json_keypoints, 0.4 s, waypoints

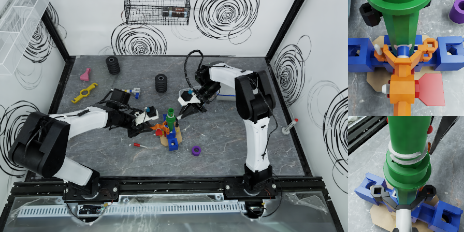R 278 -49 115, -46 70 -54, 84 55 0, 12. L 234 91 85, 11 -71 -70, -99 -15 -1, 13. Camera -196 20 860, 53 -4 -85, -3 -100 3
{"right": {"points": [333.6, -133.2, 178.9, 264.3, -57.5, 114.6, 291.5, -39.7, 114.5]}, "left": {"points": [221.2, 175.9, 169.2, 217.8, 88.6, 85.2, 250.6, 93.4, 85.4]}}

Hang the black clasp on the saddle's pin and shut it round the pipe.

{"right": {"points": [333.1, -134.6, 179.0, 269.2, -55.0, 115.0, 286.7, -43.8, 114.9]}, "left": {"points": [221.8, 172.7, 170.9, 224.4, 86.4, 86.9, 244.2, 89.3, 86.9]}}
